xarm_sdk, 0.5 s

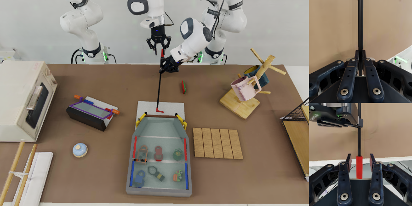R 165 39 124, 24 12 -96, -9 -99 -15, 40. L 251 47 61, -10 -58 -81, -8 -80 59, 8. Camera 1060 -9 886, -58 1 -82, 1 100 1
right.set_servo_cartesian([165.0, 38.5, 123.7, -171.3, -13.1, -7.2])
right.set_gripper_position(392)
left.set_servo_cartesian([250.9, 47.2, 60.9, 143.9, 2.0, -7.2])
left.set_gripper_position(82)

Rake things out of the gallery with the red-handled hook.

right.set_servo_cartesian([175.0, 44.9, 78.9, -171.1, -12.8, -7.1])
right.set_gripper_position(386)
left.set_servo_cartesian([250.9, 47.3, 61.1, 143.9, 2.0, -7.1])
left.set_gripper_position(2)
